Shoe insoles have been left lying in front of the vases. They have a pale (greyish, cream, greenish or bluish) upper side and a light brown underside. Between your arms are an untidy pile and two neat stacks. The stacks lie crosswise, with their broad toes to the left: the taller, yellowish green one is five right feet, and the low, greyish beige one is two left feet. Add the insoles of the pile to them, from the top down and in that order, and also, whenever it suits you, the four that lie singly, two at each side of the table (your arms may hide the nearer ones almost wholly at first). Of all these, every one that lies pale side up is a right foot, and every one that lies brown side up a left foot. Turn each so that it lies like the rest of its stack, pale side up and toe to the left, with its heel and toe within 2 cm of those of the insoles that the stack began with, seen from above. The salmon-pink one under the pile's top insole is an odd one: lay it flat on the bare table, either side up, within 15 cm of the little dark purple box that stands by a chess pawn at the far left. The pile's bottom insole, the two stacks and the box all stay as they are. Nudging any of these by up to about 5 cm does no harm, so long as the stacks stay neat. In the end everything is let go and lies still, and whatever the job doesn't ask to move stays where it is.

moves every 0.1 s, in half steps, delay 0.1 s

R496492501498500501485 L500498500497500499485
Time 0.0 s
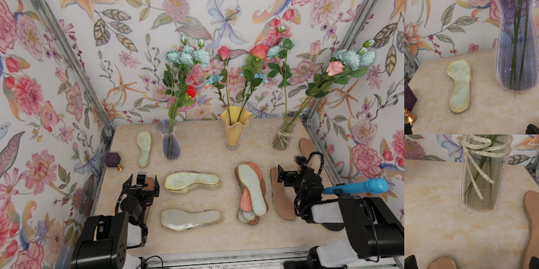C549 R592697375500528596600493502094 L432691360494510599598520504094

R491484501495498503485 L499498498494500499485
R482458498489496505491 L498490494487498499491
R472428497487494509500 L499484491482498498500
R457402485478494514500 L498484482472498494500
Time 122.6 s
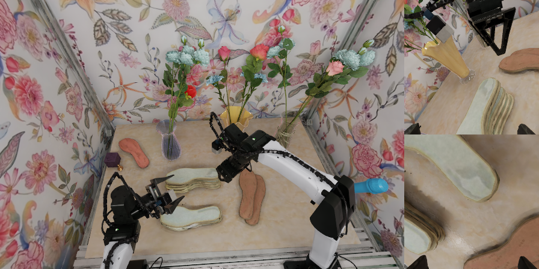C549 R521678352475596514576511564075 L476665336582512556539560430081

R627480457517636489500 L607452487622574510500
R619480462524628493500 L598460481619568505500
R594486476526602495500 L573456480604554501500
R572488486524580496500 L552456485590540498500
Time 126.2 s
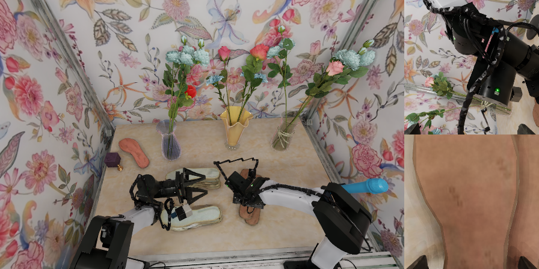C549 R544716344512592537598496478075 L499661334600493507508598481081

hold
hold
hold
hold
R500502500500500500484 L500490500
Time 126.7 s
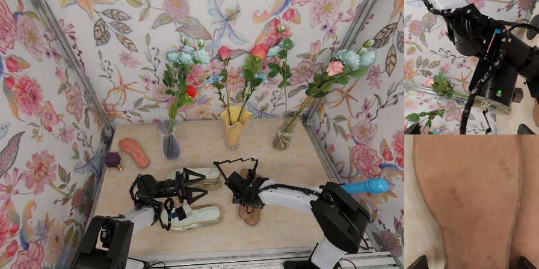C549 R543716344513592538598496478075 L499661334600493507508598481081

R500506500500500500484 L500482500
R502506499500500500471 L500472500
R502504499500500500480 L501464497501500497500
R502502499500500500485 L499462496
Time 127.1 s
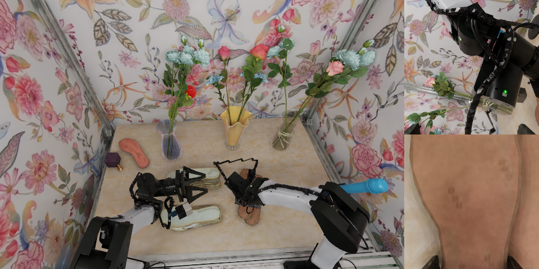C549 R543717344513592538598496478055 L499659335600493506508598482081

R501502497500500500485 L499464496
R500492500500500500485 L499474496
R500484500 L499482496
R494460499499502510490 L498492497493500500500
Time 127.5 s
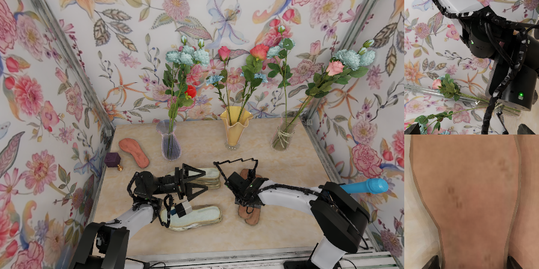C549 R543717344513592538598496478055 L499655335600492506509598484081

R487436502499504520490 L499496498493500500500
R472404504497508545490 L498494497
R452376508496512570490 L498494497
R436360511495514594490 L498494497
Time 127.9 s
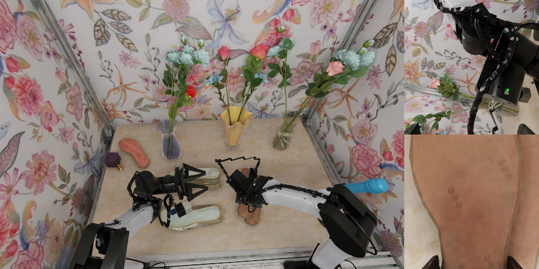C549 R542711344505593537597504476055 L499655335600492506509598482081

R422358509492512611490 L499496498
R408358506490502619490
R398356505490492626490
R393356501494478629490
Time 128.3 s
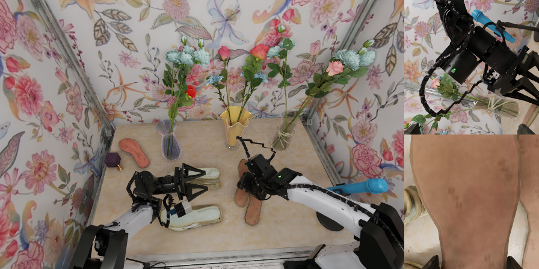C549 R535692346465586536581547466055 L499654334600492506509598480081

R390350501498466631490
R388336502507452627490
R390320501515440624490
R400324494524432609490
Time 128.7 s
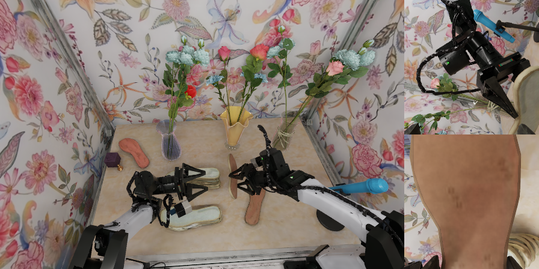C549 R523679348422555528546582466055 L499654334600492506509598480081

R418344485529426594490
R444372477529434569490
R466390474531446554490
R485404477530462538490
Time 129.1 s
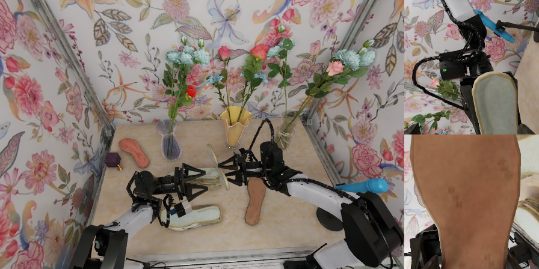C549 R511667349402519506517595475055 L499654334600492506509598480081

R493414483528474527490
R499430488525482519490
R501442494522486514490
R502450496520490513490
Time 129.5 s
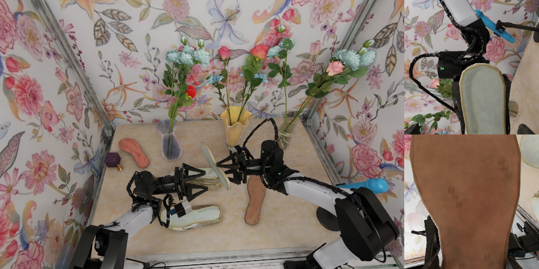C549 R509661347400510498510598480055 L499654334600492506509598480081

R502452499518490512490
R502460499516494509490
R501474497511496505490
R501490497
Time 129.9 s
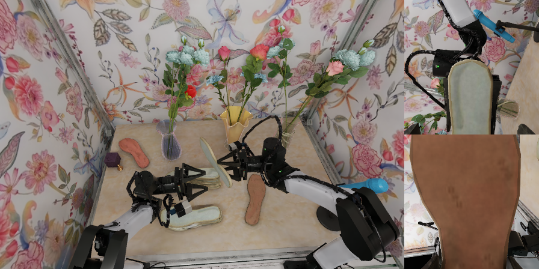C549 R509656347400505495506599487055 L499654334600492506509598480081

hold
hold
hold
hold
L511496502
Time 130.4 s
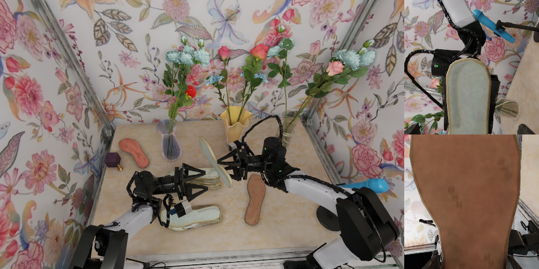C549 R509656347400505494506599488055 L499654334600492506509598480081

L525494505
L550494510
L569496514
L573502516
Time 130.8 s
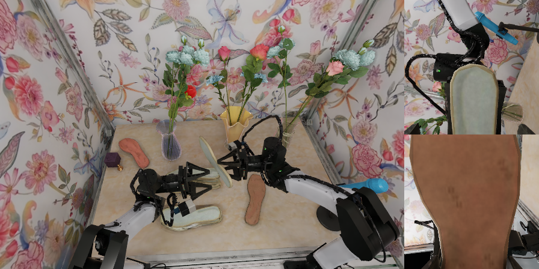C549 R509656347400505494506599489055 L504651334600491504509598483081

L571512520492494503500
L550520522491494504500
L537520519493494504500
L518520517495494503500
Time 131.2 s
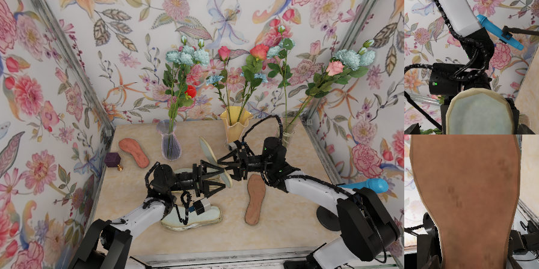C549 R509655347400505494506599489055 L514650335600491504509598482081

L509518511495496503500
L507518507
L506516506
L505516504
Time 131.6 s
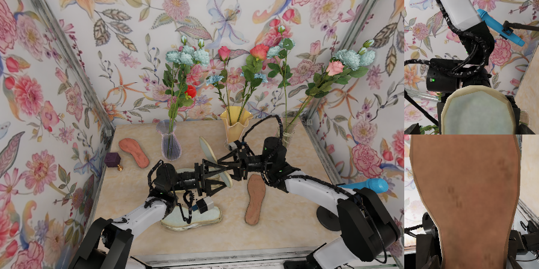C549 R509655347400505494506599489055 L516650336599492506509598482081

L505516504
L504512502
L503508501
hold
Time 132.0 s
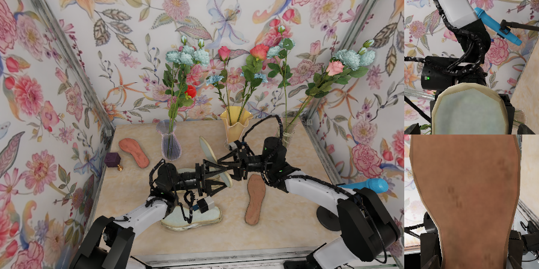C549 R509655347400505494506599489055 L516652337600493506508598480081

hold
hold
L500500500500500500461
L500500500500500500461
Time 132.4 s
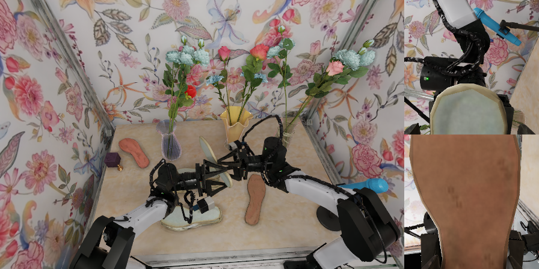C549 R509655347400505494506599489055 L516652337600493506508598480072

L500500500500500500479
L500500500500500500486
L500500500500500500486
L500500500500500500486
R500500500500500500524
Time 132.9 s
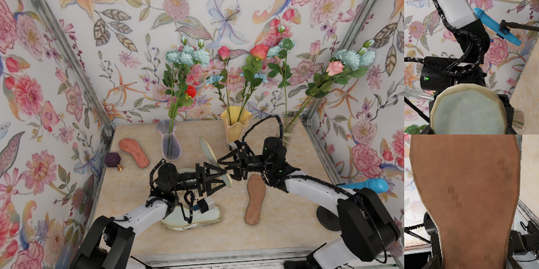C549 R509655347400505494506599489055 L516652337600493506508598480056

R500500500500498500524
R500500500500498500519
hold
hold
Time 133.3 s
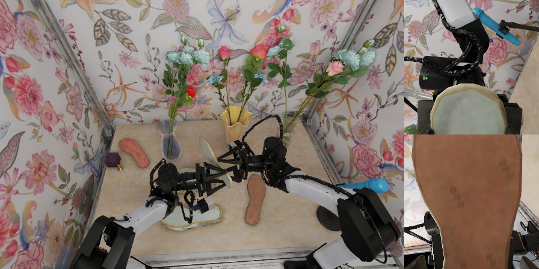C549 R509655347400505494506599489078 L516653337600493506508598480056

hold
R513502501500500500500 L493498500
R527502504 L487498499500500500490
R562498507508514494500 L479498497483496504490
R590494505519526490500 L473498492468494507490
R620500500534546472500 L471502488442484514490
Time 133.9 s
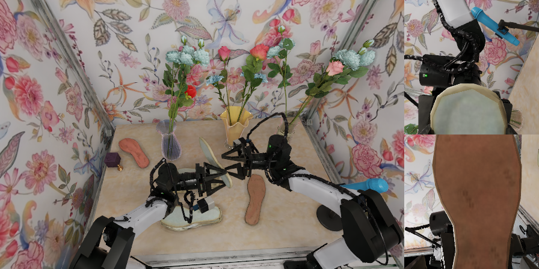C549 R515653350400505499505600492078 L516653337600494507507597477056

R633516501542562455500 L471510485422476520490
R640548505543566431500 L477534487402468529490
R645578509540568411500 L480552487388462538490
R650604513529558392500 L480582484383458548490
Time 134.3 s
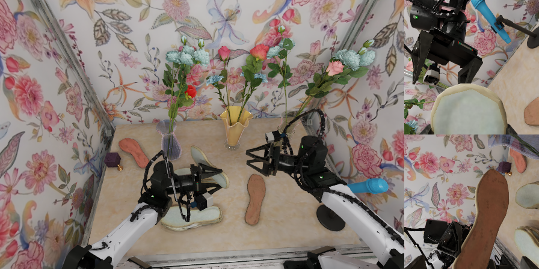C549 R536645350407516533523596517078 L512651335598506518504586449056

R655606510523550379500 L476604478380454558490
R658602503515534367500 L468632471384450567490
R660604495506522361500 L462648465388448577490
R653602488492508364500 L459668463398448585490
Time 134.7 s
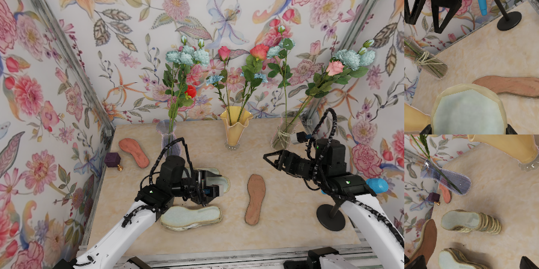C549 R558654353439550561573566519078 L511661333587542525500550414056

R648598484483500370500 L453678462407448591490
R619586484476496396500 L451668463427456582490
R592570483477494419500 L450648468447462571490
R557546484481496450500 L458614477467472548490
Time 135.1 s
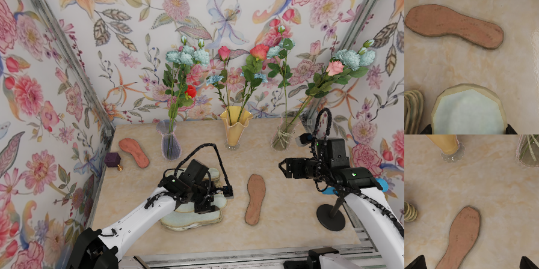C549 R576663353477576561597516517078 L508687328556582512506510401056

R534530490487496470500 L470584487483480528490
R519520492492498484500 L480556492492488513490
R511516495492500491500 L487544492494492506490
R507516496492502496500 L497528495497496502490
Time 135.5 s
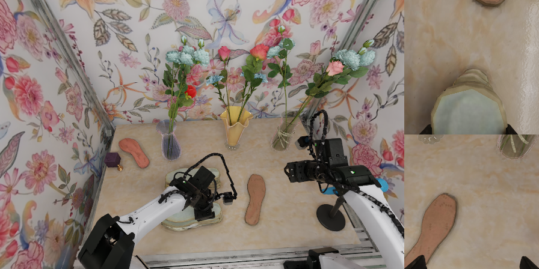C549 R581666352487580558598502519078 L503700326540591508514502401056

R505516497492502496500 L499518496
R503514498493502497500 L498512494
R501510497 L496512491
R499506498 L495514489494498499490
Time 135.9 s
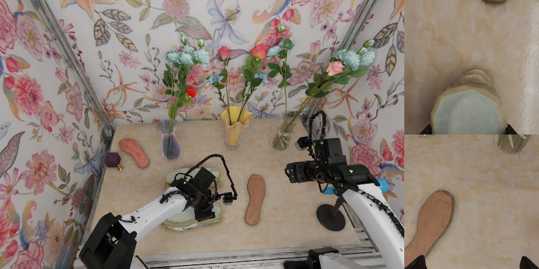C549 R582668351489582556598500518078 L503701326540591509515503401056

L496510491
L498504494
hold
L503498498
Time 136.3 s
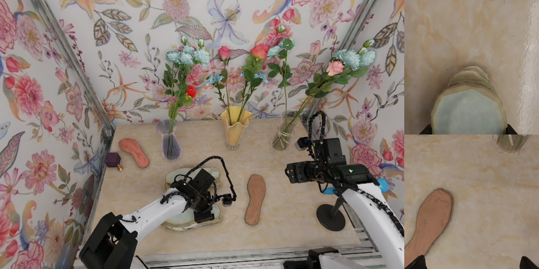C549 R583668351490582556598500518078 L503703325539592508515502401056

L502498496
L502498496
hold
hold
hold
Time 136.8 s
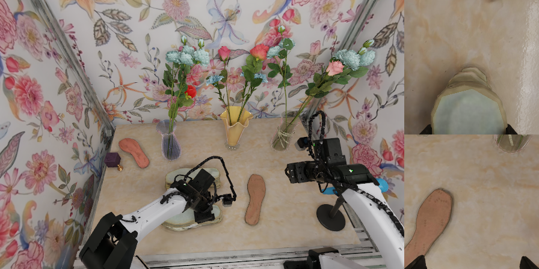C549 R582668351490582556598500518078 L503703325540591507515501401056

hold
L500498500500500500525
L500498500500500500525
L500498500500500500519
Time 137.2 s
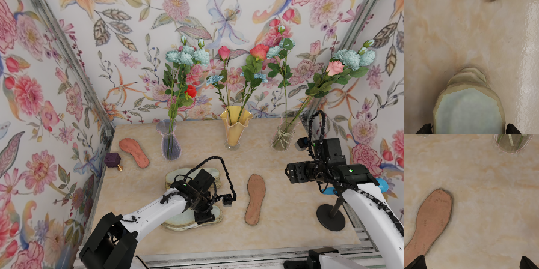C549 R582668351490582556598500518078 L503703325540591507515501401071

hold
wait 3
L498488501
L497476502500498500500
L479448504502488499500
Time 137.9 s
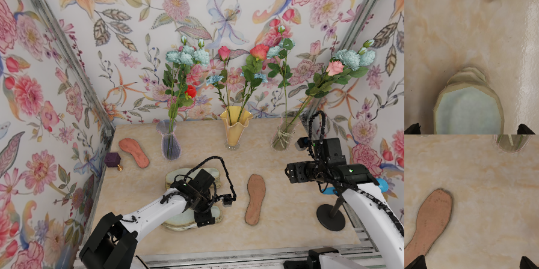C549 R582668351490582556598500518078 L503703324539592506515500401081

L463422510503476498500
L419406515507454496500
L384406517505436497500
L351420515503420498500
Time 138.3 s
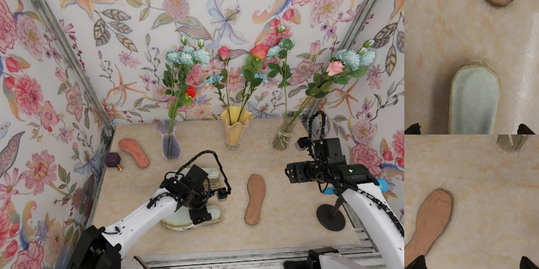C549 R582668351490582556598500518078 L497691326542590514528502404081

L338436509500410500500
L330454505497406502500
L326466502494404502500
L325472501496404501500
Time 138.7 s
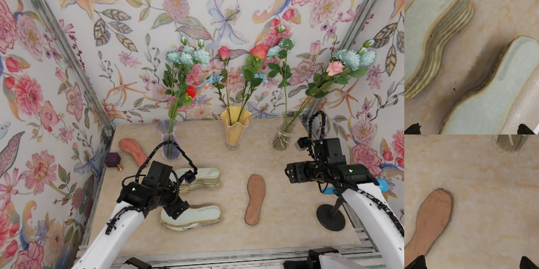C549 R582668351490582556598500518078 L472677329536586536568503427081

L326472502499404498500
L327468504502404499500
L329466506506404498500
L340466508509412499500
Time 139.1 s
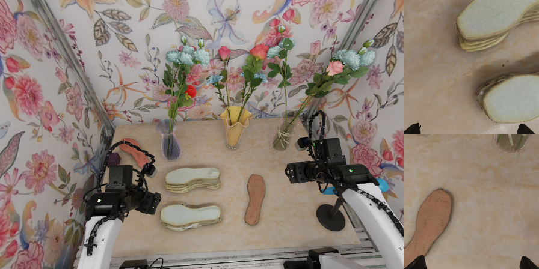C549 R582668351490582556598500518078 L444673329515586550596499472081

L350470506510418501500
L385474507508438502500
L411478511508454504500
L446482512506474506500
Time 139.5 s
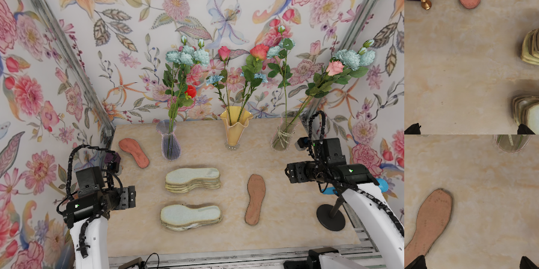C549 R582668351490582556598500518078 L424670328496584554599497512081

L464484512507484507500
L474484512506492508500
L476484511506494508500
L478486510504494509500
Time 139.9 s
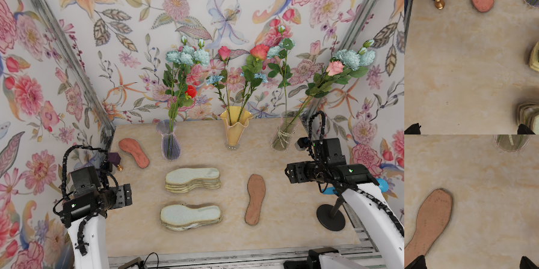C549 R583668351490582556598500518078 L421670328494584554598496519081

L478486510504494509500
L482488509503496508500
L487492506503496505500
L492496503
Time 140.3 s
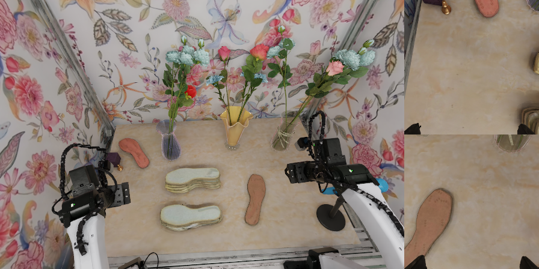C549 R582668351490582556598500518078 L419669330490583555598498520081

hold
hold
hold
hold
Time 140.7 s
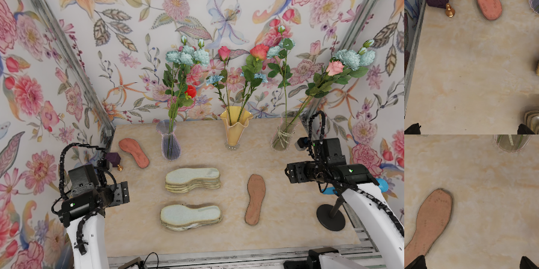C549 R582668351490582556598500518078 L418668330488582555598499521081

hold
hold
hold
hold
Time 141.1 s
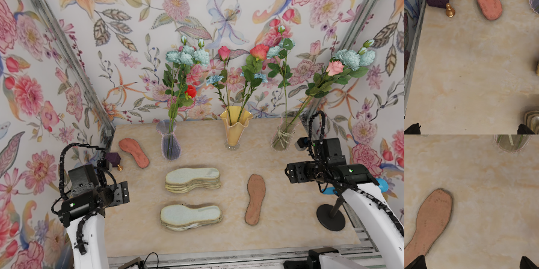C549 R582668351490582556598500518078 L418668330488582555598499522081

hold
hold
hold
hold
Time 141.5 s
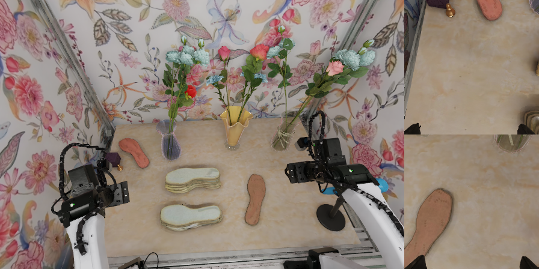C549 R582668351490582556598500518078 L418668330488582556598499522081

hold
hold
hold
hold
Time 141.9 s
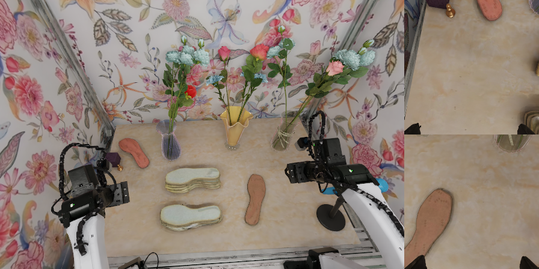C549 R582668351490582556598500518078 L418668330488582556598499522081

done
